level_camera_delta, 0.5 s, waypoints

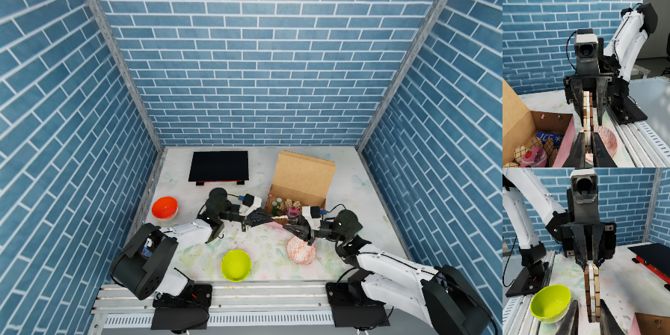R 125 668 311, -99 0 15, 15 3 99, 20. L 70 651 325, 99 0 -16, -16 1 -99, 8. Camera 889, 1 77 64, 100 -1 0

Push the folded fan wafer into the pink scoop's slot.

R498487504505501503491 L500500500500500500492
